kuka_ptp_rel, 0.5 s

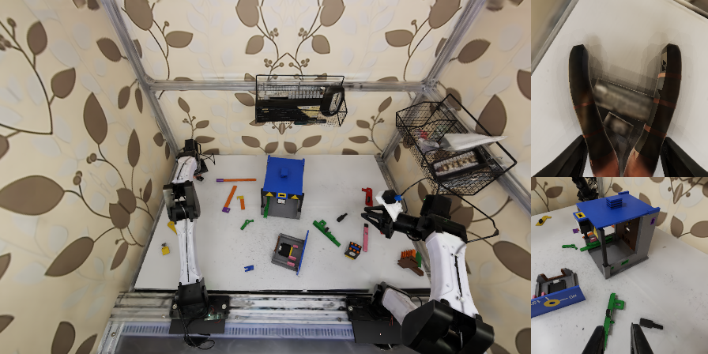R joints -26 59 52 -57 -62 -61, 246 -262 240, 57 70 -43, 77 -64 -1, 20. L joints 9 152 136 -46 -9 -17, 602 442 28, 42 24 -88, 50 -87 0, 64. Camera -127 70 889, 63 1 -78, 1 -100 -1

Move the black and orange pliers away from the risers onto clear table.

R: GRIP(20.4)
L: PTP_REL {A1 -0.09, A2 0.26, A3 0.13, A4 0.05, A5 0.00, A6 0.47}
L: GRIP(23.4)
